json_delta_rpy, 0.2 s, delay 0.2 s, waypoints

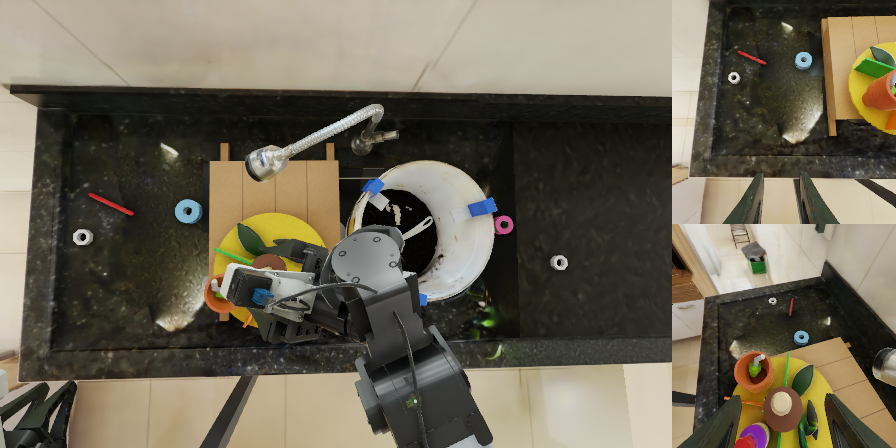R 427 59 272, 23 81 -54, 96 -27 0, 68. L 288 310 261, 57 1 -82, 0 -100 -1, 30. Camera 459 -10 692, 8 -7 -99, -1 -100 6

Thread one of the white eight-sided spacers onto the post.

{"right": {"position": {"x": -1.1, "y": -1.2, "z": 4.1}, "rotation": {"roll": 1.1, "pitch": -0.1, "yaw": 0.0}, "grip": 0.73}, "left": {"position": {"x": 0.8, "y": 0.1, "z": -3.0}, "rotation": {"roll": -0.2, "pitch": -0.3, "yaw": -0.2}, "grip": 0.34}}
